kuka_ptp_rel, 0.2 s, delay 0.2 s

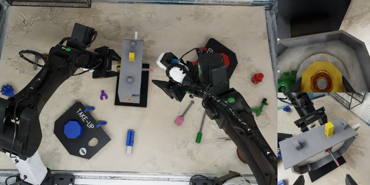R joints 22 77 63 -22 -31 -23, 329 -77 254, 44 73 -52, 86 -50 3, 57. L joints -18 111 85 -38 40 -112, 396 60 139, 12 -72 -68, 98 -2 19, 46. Camera 33 -11 1002, 30 0 -95, 3 -100 1

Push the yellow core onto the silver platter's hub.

R: GRIP(58.1)
L: PTP_REL {A1 -0.02, A2 0.08, A3 0.10, A4 -0.04, A5 0.01, A6 0.01}
L: GRIP(0.0)
